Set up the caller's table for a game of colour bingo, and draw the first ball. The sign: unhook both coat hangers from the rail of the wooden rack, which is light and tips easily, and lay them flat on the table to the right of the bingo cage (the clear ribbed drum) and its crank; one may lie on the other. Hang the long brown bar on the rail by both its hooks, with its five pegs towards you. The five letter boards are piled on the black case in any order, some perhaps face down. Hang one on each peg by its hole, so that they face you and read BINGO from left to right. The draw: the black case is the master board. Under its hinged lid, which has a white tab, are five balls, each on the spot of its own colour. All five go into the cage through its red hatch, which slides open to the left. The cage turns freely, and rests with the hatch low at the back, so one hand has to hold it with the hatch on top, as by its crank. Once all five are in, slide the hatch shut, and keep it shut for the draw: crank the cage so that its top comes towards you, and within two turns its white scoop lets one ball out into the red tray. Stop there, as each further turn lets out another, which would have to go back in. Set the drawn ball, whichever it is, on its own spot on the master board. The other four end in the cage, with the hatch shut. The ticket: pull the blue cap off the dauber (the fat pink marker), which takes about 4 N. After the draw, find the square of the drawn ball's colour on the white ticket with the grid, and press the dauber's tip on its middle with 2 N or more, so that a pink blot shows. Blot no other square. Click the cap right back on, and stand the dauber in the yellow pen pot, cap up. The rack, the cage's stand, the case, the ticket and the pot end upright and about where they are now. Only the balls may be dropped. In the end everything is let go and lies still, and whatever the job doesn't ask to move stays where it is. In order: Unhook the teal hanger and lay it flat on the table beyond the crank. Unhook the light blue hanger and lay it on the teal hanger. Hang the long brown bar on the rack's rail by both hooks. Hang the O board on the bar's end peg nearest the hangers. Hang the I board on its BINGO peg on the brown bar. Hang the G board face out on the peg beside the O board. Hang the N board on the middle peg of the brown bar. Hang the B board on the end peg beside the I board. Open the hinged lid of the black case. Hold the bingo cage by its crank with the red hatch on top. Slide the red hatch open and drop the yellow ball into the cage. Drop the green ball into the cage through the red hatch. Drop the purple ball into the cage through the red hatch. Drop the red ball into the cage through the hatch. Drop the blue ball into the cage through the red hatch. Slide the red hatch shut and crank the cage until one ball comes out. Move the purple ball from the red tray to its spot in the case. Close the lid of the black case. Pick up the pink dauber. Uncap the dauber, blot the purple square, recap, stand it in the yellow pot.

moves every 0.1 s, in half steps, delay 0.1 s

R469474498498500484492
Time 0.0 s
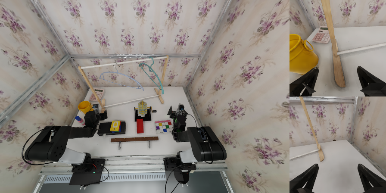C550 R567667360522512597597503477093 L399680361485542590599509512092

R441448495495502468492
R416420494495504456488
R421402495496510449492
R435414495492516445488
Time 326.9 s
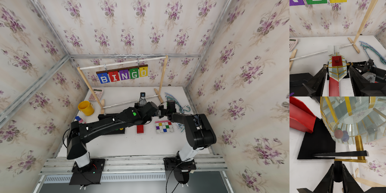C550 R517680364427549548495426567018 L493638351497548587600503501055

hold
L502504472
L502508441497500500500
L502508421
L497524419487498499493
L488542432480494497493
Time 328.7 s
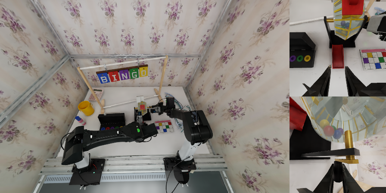C550 R515678370426549546494426567018 L487667322493576565600503508033

R502480533501506499500 L495570448470498499500
R503466534504506499500 L502544466480498497500
R503450537507506498500 L507528479486500497500
R502430538511506500500 L507522484489500500500
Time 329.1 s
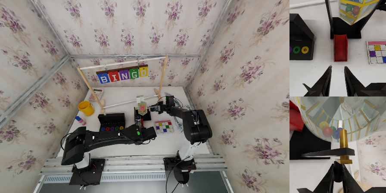C550 R515678371426551544493430571017 L486675316492582557600503509031

R502412538516506501500 L503520486490502502500
R503396534520506503500 L503520489492502503500
R502380530523504505500 L501518490494502503500
R503364520527504507500 L501516493
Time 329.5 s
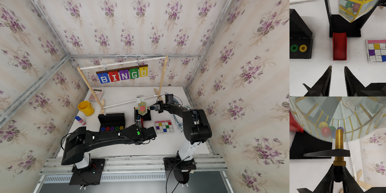C550 R516678371429557540493437577017 L486676315493584555600502509031

R503350511531502508500 L500510494
R497356514535498509500 L500504497
R492358500537492511500
R490376482531490511500
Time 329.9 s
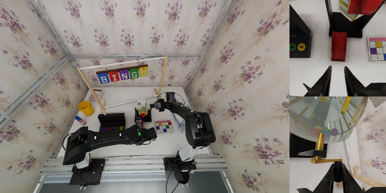C550 R518670372432558545496436577018 L487677314493584553600503508031

R490402462524490510500
R492422451520490508500
R494442444517490508500
R494460441513492507500
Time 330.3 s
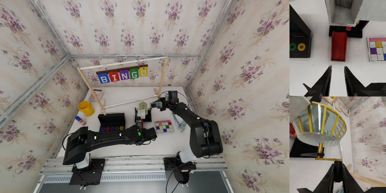C550 R518660367431554548496431572018 L487677314493584553600503508031

R495478442511492505500
R496494443510494504500
R497508452510494504500
R497520458509496503500
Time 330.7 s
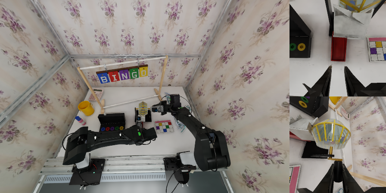C550 R518658357429552548496429571018 L487677314493584553600503508031

R497530472509498503500
R498532484513500501500
R497522503520500503500
R497514511521498504500
